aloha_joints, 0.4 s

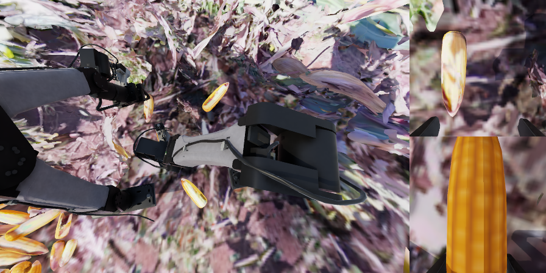R joints 69 107 53 -18 10 51, 152 80 153, 25 22 -94, 29 -95 -15, 50. L joints -4 108 63 -25 19 -8, 390 169 192, 29 -34 -90, -5 -94 34, 75. Camera 48 -14 715, 24 -11 -96, -18 -98 7
[-0.077, 1.889, 1.100, -0.429, 0.330, -0.142, 0.81, 1.202, 1.869, 0.926, -0.306, 0.166, 0.892, 0.54]

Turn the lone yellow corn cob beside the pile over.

[-0.105, 1.959, 1.085, -0.362, 0.182, -0.084, 0.81, 1.229, 1.968, 0.935, -0.329, 0.266, 0.868, 0.38]
